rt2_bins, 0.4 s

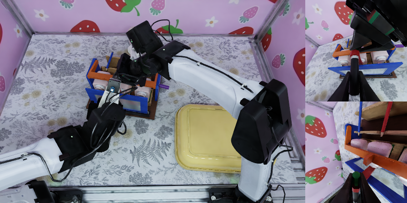R 368 93 176, 20 68 -70, -8 -70 -71, 15. L 295 111 166, 91 -3 -42, -16 -95 -27, 18. Camera 0 -3 696, 47 -3 -88, -2 -100 3

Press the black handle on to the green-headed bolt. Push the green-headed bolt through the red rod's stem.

0 126 129 128 128 130 129 178 129 129 128 128 128 129 255
